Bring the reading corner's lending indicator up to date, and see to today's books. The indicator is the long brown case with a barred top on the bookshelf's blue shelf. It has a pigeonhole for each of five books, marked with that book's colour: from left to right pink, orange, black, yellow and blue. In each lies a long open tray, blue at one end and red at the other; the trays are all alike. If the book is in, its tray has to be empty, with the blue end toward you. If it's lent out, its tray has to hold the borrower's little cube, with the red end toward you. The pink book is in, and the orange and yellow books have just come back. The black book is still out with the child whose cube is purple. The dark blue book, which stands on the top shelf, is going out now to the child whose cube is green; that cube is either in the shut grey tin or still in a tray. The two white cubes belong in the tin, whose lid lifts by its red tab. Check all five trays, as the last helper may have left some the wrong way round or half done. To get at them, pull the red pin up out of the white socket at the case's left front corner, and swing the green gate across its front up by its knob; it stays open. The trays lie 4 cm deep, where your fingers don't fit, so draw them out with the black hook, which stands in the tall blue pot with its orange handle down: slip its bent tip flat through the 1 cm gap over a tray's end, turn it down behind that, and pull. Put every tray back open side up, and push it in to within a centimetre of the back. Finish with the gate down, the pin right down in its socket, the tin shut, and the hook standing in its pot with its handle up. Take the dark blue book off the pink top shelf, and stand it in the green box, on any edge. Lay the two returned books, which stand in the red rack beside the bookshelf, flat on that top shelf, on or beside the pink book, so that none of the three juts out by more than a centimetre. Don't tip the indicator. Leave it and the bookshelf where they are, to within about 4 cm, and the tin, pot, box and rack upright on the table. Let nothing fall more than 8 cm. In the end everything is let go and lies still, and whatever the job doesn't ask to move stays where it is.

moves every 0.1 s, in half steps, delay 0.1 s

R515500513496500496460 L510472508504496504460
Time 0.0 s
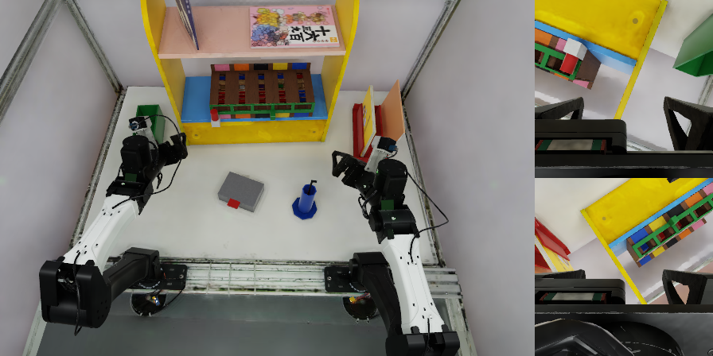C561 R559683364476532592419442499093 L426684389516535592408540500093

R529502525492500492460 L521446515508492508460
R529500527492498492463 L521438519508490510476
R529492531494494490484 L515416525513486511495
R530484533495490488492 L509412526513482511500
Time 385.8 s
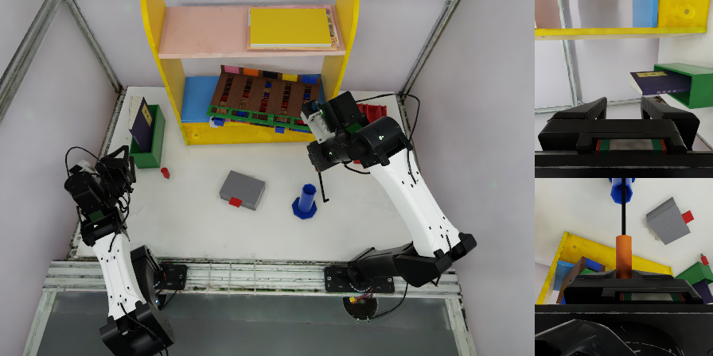C561 R534661358471582549412496453018 L401680369507514599500599486040

R509524480490494490490
R511522477490494490490
R511520479492494492490
R511520477492494492490
R511520477492494492490
R511520479492496492490
R511518479492496492490
R511518479492496492490
R511518479492496492490
R511518479492496492490
R511518479492496492490
R511516479492496492490
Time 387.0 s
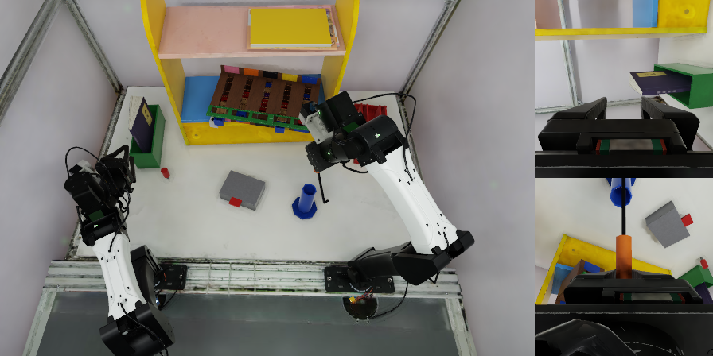C561 R534663358471583547412496453018 L401680369507514599500599486040

R509510484494496494490
R506504490
R504502492
R502500494
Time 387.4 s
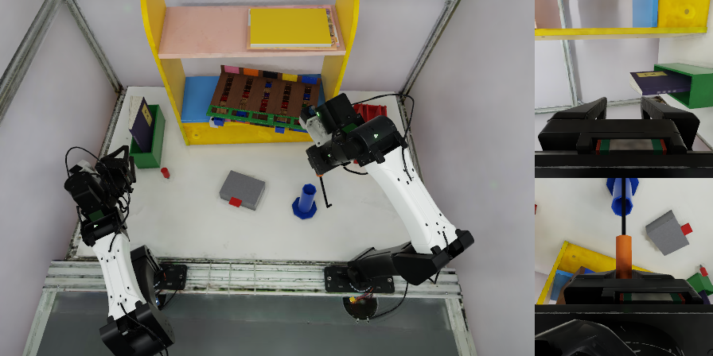C561 R535665357473586544412497452018 L401680369507514599500599486040

R502500494
R502500494
R502500496
R504500496
R502500496
R502500496
R502500496
R502500496
R502500496
R498506492510494494490
R494512490519488487490
R489516488533482478490
R488508499543482476490
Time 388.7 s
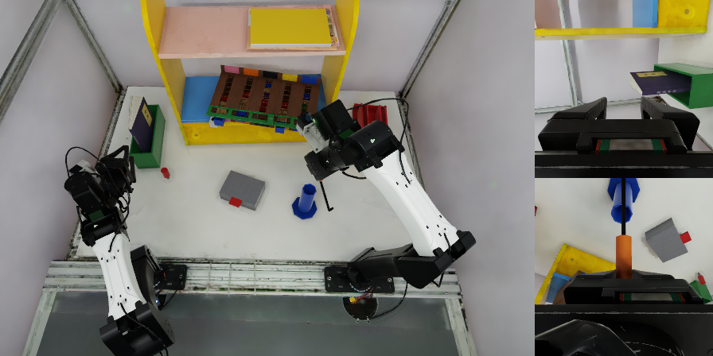C561 R534668354475587543415502448018 L401680369507514599500599486040

R488506507549482476490
R491502514553484476490
R491502516553484476490
R489498517555486475490
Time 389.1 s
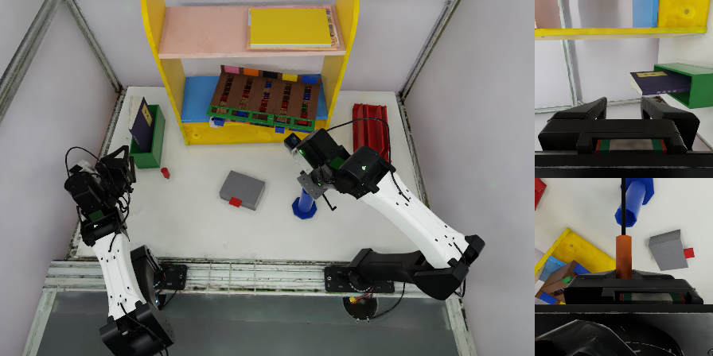C561 R531672350480581555425523438018 L401680369507514599500599486040

R489496517555486477490
R487496517555486477490
R489494517555486477490
R487490515557486477490
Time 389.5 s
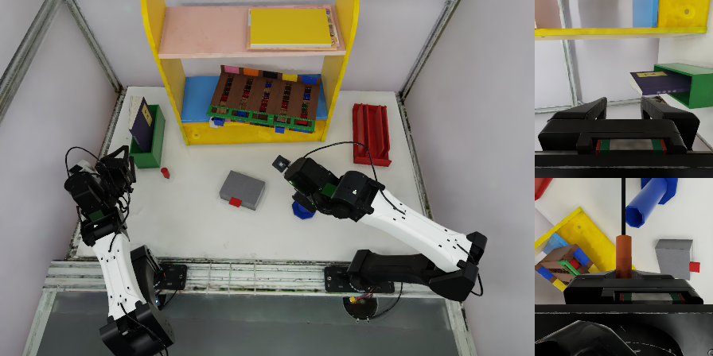C561 R528677349482571568438546436018 L401680369507514599500599486040

R487490513557486479490
R486488511555486479490
R486486509555486479490
R484486509555486481490
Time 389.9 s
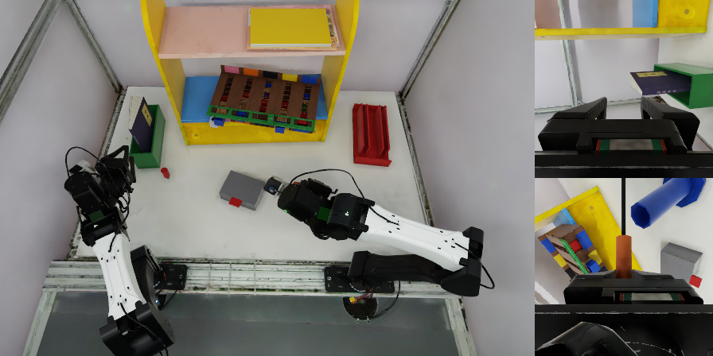C561 R525681347482557580455567441018 L401680369507514599500599486040

R484486505555486481490
R486486505555486481490
R484482503553486484490
R484480501553486484490
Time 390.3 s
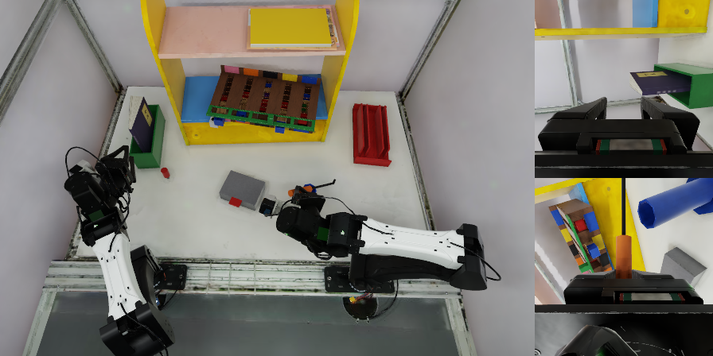C561 R523686345477542588474584453018 L401680369507514599500599486040

R482478501551486486490
R482476499547488488490
R484472499544490490490
R484470497540490494490
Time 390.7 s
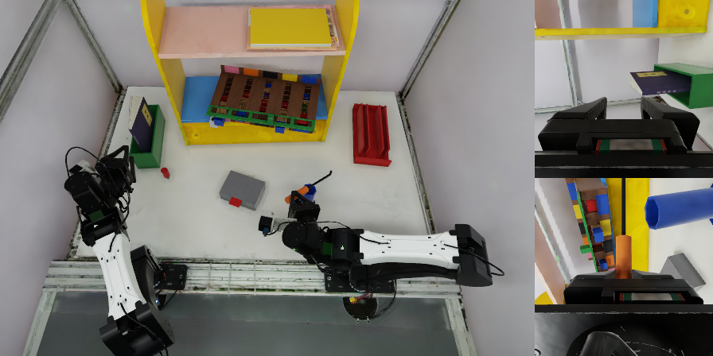C561 R520690343471527592491595469018 L401680369507514599500599486040

R488468507536492496490
R493468516532494501490
R497464532522498505490
R498464538514498509490
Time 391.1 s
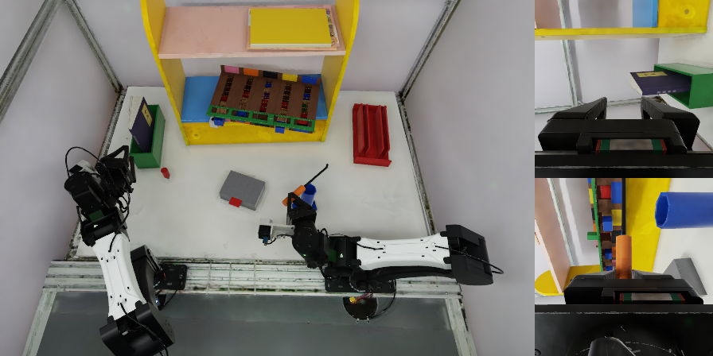C561 R519691343467516593502599484018 L401680369507514599500599486040

R498466536509498512490
R493474526507496512490
R493482520504494510490
R495486518504494508490
